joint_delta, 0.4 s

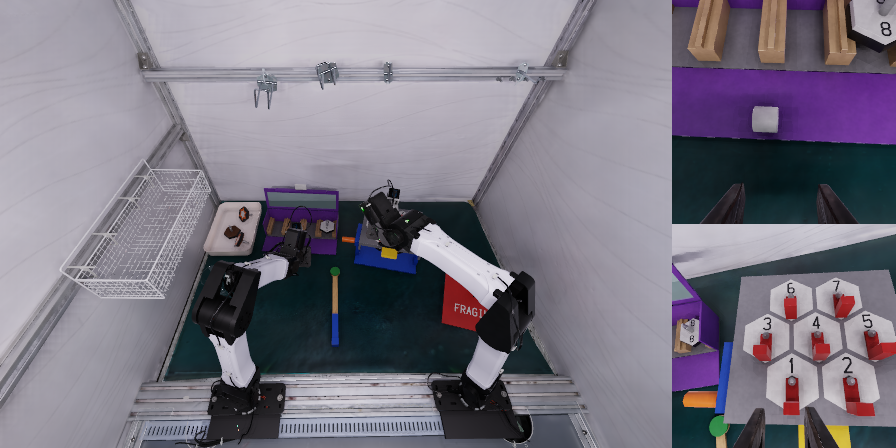R joints 40 103 101 -52 32 42, 406 -89 254, 72 -10 -69, -23 -97 -10, 25. L joints -18 105 58 -2 -11 -11, 446 192 63, 68 -2 -73, -4 -100 -1, 42. Camera -133 64 887, 66 -1 -75, -2 -100 0

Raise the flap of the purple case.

R500500500500500500499 L534540557490557547501
